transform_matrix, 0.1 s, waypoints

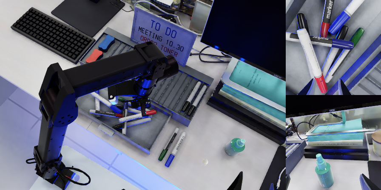R 241 -256 164, 98 19 -8, 18 -97 -17, 88. L 315 158 106, -13 17 -98, 81 58 0, 29. Camera 25 -26 867, 38 21 -90, 48 -88 0
right matrix: 0.106 0.178 0.978 0.241 -0.155 -0.969 0.193 -0.256 0.982 -0.172 -0.075 0.164; gripper: 0.088
left matrix: -0.571 0.811 -0.126 0.315 0.793 0.585 0.172 0.158 0.213 -0.002 -0.977 0.106; gripper: 0.029

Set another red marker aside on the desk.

right matrix: 0.105 0.178 0.978 0.241 -0.155 -0.969 0.193 -0.256 0.982 -0.172 -0.074 0.165
left matrix: -0.687 0.706 -0.174 0.311 0.684 0.709 0.171 0.141 0.244 -0.002 -0.970 0.106
